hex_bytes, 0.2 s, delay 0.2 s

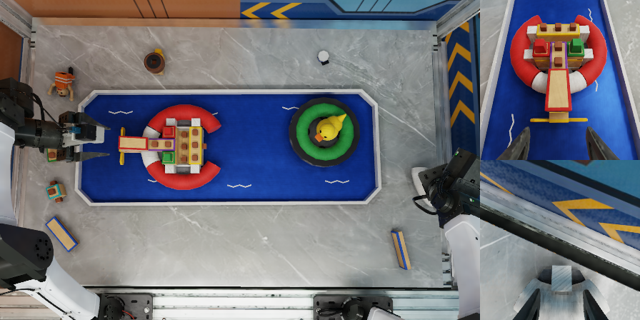R 502 799 19, 48 86 18, 39 -2 -92, 41. L -311 740 114, 71 71 0, -1 0 -100, 58. Camera 860, 1 100 10, 100 -1 0

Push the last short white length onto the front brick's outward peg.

7EF80B86080080080092381D7F784480080080062D
